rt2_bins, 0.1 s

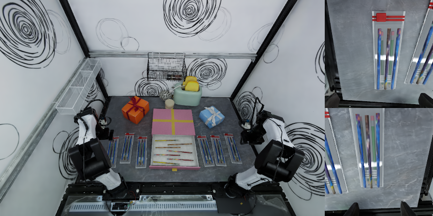R 237 -437 132, -2 0 -100, -7 -100 0, 52. L 252 438 131, 0 0 -100, 9 -100 0, 94. Camera -117 97 884, 64 -2 -77, -1 -100 2

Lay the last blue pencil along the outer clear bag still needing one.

1 128 128 128 128 128 128 114 128 128 128 128 128 128 0
